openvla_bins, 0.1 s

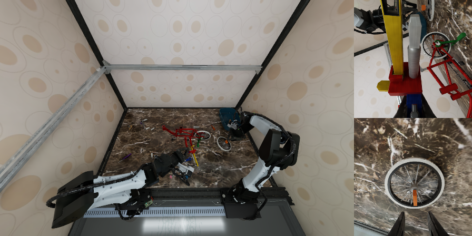R 391 159 791, -28 64 71, 96 16 24, 32. L 56 180 615, 73 -40 56, -35 49 80, 13. Camera 793, 1 -65 -76

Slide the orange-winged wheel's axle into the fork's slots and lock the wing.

127 130 131 128 128 128 90 128 128 128 128 128 128 0
